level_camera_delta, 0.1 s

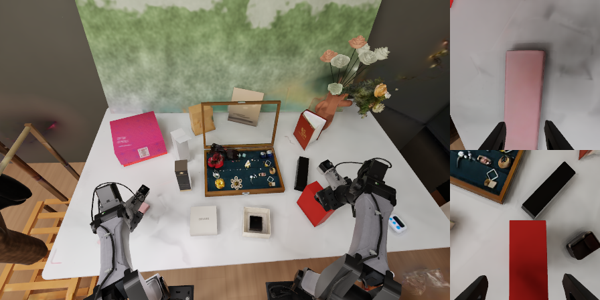R 375 686 366, -11 86 50, 89 -14 43, 77. L -329 774 315, -19 88 43, 84 37 -39, 41. Camera 879, 2 78 63, 100 -2 0

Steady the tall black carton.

R500500500500500500501 L539426549518493482495
